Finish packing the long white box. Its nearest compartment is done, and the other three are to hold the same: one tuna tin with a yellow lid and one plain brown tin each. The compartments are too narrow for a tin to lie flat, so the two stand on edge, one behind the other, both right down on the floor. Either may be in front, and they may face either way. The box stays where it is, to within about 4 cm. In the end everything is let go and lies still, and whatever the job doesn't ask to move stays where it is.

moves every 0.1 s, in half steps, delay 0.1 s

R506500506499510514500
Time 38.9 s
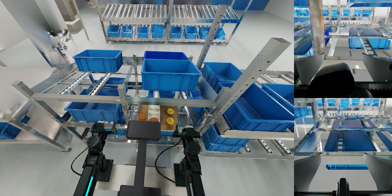C549 R562672339505506600400499505084 L433672345508510599400502507084

R512500509497520527500
R504508514493520536500
R490512518491516540500
R477510520491514540500
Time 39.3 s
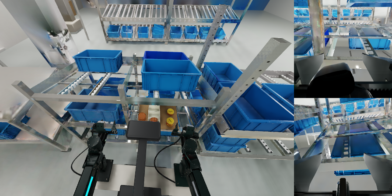C549 R562676341512514598402484514084 L433672345508510599400502507084

R473508521492514542500
R471512522489516541500
R469516523488516542500
R466518525488516542500
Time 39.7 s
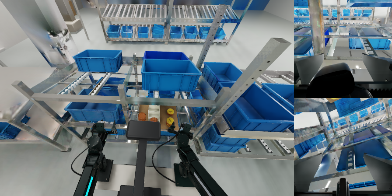C549 R557682344514528595410465524084 L433672345508510599400502507084

R463520524488518542500
R461522525487518540500
R461524525487520540500
R461528525486520539500
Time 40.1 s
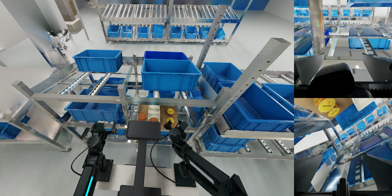C549 R550688348515542589423448538084 L433672345508510599400502507084

R461528525484520537500
R460528526483522538500
R456530524483520538500
R455532522483520538500
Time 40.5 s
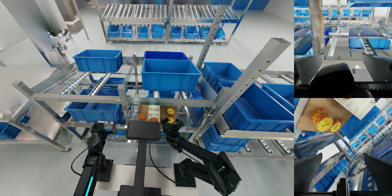C549 R543695352515555582442438553084 L433672345508510599400502507084

R455534522483520538500
R454534525483520538500
R453532523483520538500
R453532523482520536500
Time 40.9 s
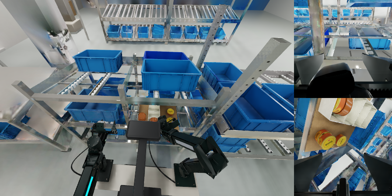C549 R534702356510567573465433566084 L433672345508510599400502507084

R453532523482520536500
R455534522482520536500
R455534522482522536500
R456534524481522534500
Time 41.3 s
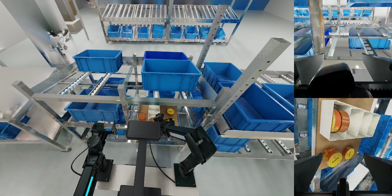C549 R526708361502576565489436576084 L433672345508510599400502507084

R456534524481522534500
R458534523481522534500
R457534521481522534500
R455532522480522533500
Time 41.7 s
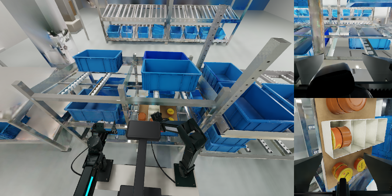C549 R517714365492582556513445582084 L433672345508510599400502507084

R456532524480522533500
R458532523478522534500
R458532523478522534500
R456530524478520534500
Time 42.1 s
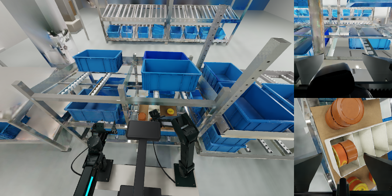C549 R509719370481586548534460585084 L433672345508510599400502507084

R456530524478520534500
R460526523478520529500
R465518523480518526500
R472514519483516522500
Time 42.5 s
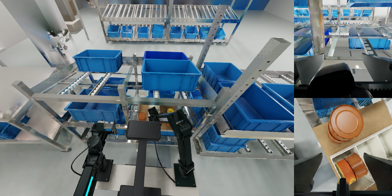C549 R501724375469586541551478583084 L433672345508510599400502507084

R484514509486510513500
R488512507489508509500
R486510508489506509500
R486508508489506509500
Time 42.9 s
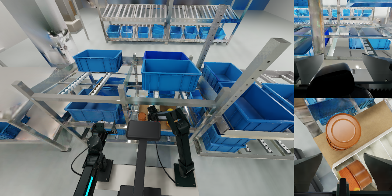C549 R497724378464585538558488581084 L433672345508510599400502507084

R488510507489506509500
R488510507489508509500
R488510507489508509500
R490510506491506508500
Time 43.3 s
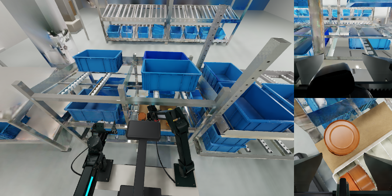C549 R495724380460584537561495579084 L433672345508510599400502507084

R494510501493502504500
R497510499494502501500
R499508498
R498510497
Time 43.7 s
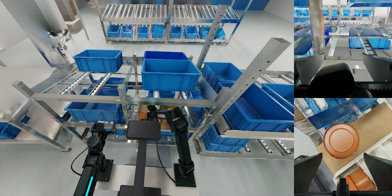C549 R494724381459584536563498578084 L433672345508510599400502507084

R498510497
R498510497
R499508498
R499504498
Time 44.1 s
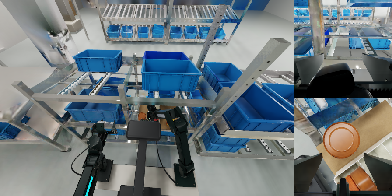C549 R494725380459584535563499578084 L433672345508510599400502507084

hold
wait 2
R493502504
R484504509
R479506512
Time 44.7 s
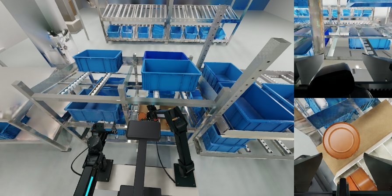C549 R493726381459584534563499578084 L433672345508510599400502507084

R481508511
R488506507
R494504506
R498502504499500498462
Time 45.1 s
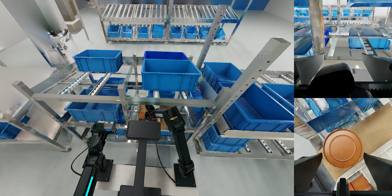C549 R490727383458584534563500578084 L433672345508510599400502507084

R498502501499500498462
R500502500499500498475
R500500500502500499475
R502500499502500499475
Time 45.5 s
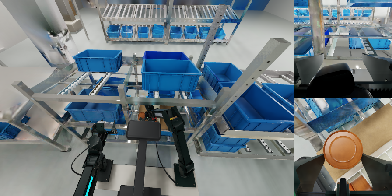C549 R490727383458585533563500578072 L433672345508510599400502507084

R500490500
R502478499
R501470506516494495490
R499464519534490494490
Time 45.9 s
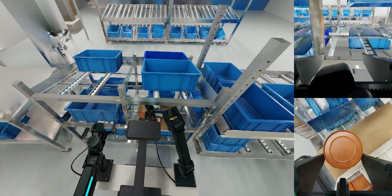C549 R491726383460585533563499578072 L433672345508510599400502507084

R501464518543484491490
R504466511546482487490
R509466511544480484490
R510466513544480481490
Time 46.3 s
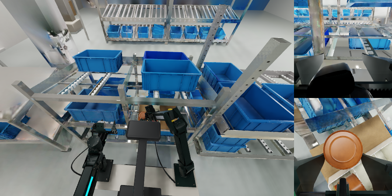C549 R492722383462579547555478581072 L433672345508510599400502507084

R511468519543478479490
R512470525541478476490
R513472530538478473490
R514472531537480472490
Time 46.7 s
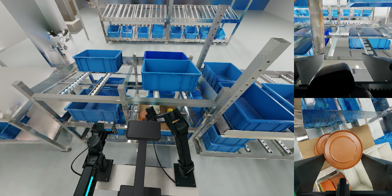C549 R495720385465573559539454580072 L433672345508510599400502507084

R513474534536480470490
R516476535534480466490
R516478535533480465490
R517480537530482464490
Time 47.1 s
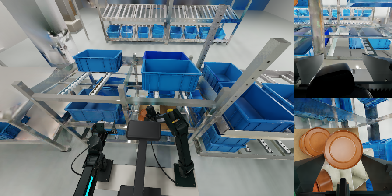C549 R497718389470569566517435574072 L433672345508510599400502507084

R516478539530482464490
R514478540529482462490
R515478538528480461490
R516478535526480462490
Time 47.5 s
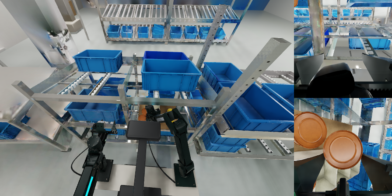C549 R500718394477565572492425566072 L433672345508510599400502507084

R517476534525482460490
R519476533525482460490
R521476532522482459490
R522476534522482459490
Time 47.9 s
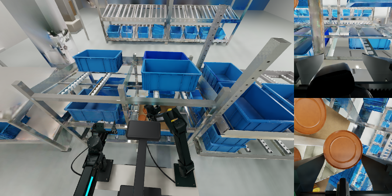C549 R503716398482562576466424555072 L433672345508510599400502507084

R524476533521482457490
R524478530520482458490
R524478530517482458490
R524480530517482458490
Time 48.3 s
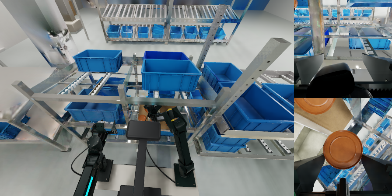C549 R506715401488560579441432543072 L433672345508510599400502507084

R526482529514482457490
R528484528513482455490
R528482528513482455490
R527482526513482455490
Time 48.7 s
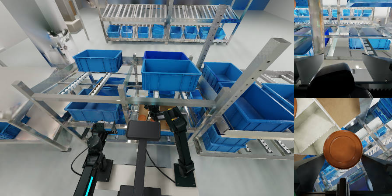C549 R511715405493559580420448531072 L433672345508510599400502507084

R527482526511482456490
R525482527512484458490
R518482522511490471490
R516484519511492475490
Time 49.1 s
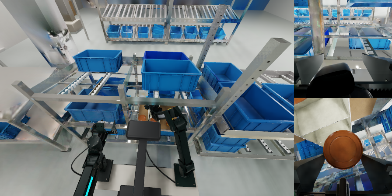C549 R515715407498558582407469519072 L433672345508510599400502507084

R516484519511490475490
R518484522510490473490
R518486522510490469490
R515490521510488466490
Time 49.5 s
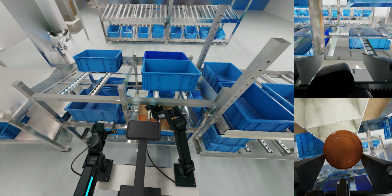C549 R517715409501557582402485512072 L433672345508510599400502507084

R512490516511490471490
R508484514510494485490
R505478513509500495490
R504480511509502499490
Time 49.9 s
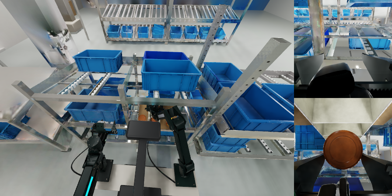C549 R518716410504556583400499505072 L433672345508510599400502507084

R504482511507502500490
R503482512507502500490
R503482512507502500490
R503484510507500500490
R503490505
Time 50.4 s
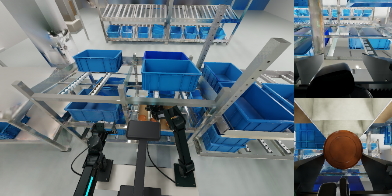C549 R518715411504554584400499506072 L433672345508510599400502507084

R501494502
hold
hold
R497524495
R497544490
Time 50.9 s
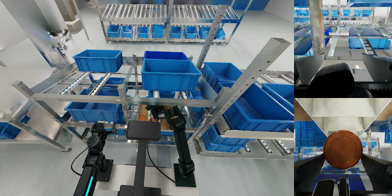C549 R519714411504553585400499506072 L433672345508510599400502507084

R496548489
R495544484
R494530490
R496528489
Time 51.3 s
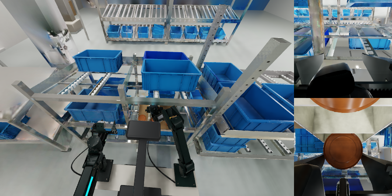C549 R519722409504553585400499505072 L433672345508510599400502507084

R497524490
R499520494
R498520497
R498522497
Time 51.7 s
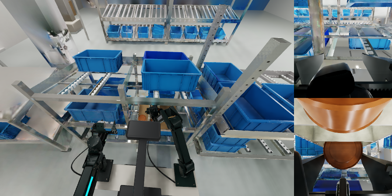C549 R518725408504552585400499505072 L433672345508510599400502507084

R498518497
R497516499
R497516499
R497518499
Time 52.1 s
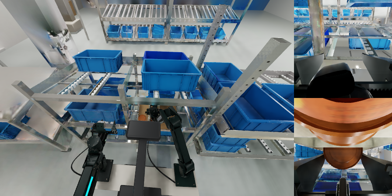C549 R518728408504553585400499505072 L433672345508510599400502507084

R497512499
R497506499
R497504499
R497504499
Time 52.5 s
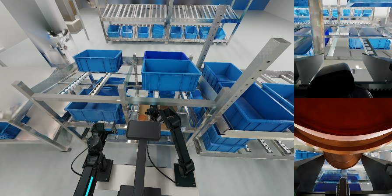C549 R519729408504553585400499505072 L433672345508510599400502507084

R497504499
R497504499
R497504499
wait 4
R500500500498500501514
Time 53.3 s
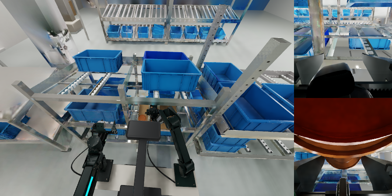C549 R518729408504553585400499505072 L433672345508510599400502507084

R500500500498500501513
R499502498499500498510
R501504497
R501504497
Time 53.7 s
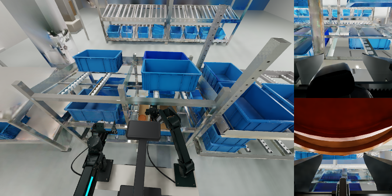C549 R518729408504552585400499506083 L433672345508510599400502507084

R503504498
R503504498
R502478499
R502454499
R488462491496486498500
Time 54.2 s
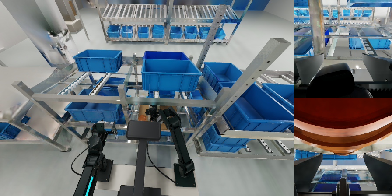C549 R518727408504553585400499506083 L433672345508510599400502507084

R474490480490470494500
R466514466484460493500
R466510466486458492500
R467502468489460493500
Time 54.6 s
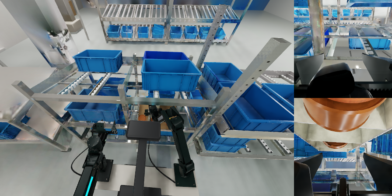C549 R513725404491558581401502488083 L433672345508510599400502507084

R469502467488458491500
R470504464486458492500
R469504463486458492500
R469504463487458494500
